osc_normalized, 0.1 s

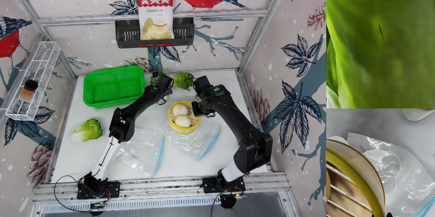R 317 -208 179, 26 3 -97, 12 -99 0, 8. L 563 -26 52, 68 -7 -73, 16 -96 24, 72. Camera -141 -18 969, 53 -1 -85, -4 -100 -2

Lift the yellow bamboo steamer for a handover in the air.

[0.000, -0.001, 0.002, 0.000, 0.002, -0.003, 1.00, 0.003, -0.001, -0.008, -0.001, -0.008, 0.002, -1.00]
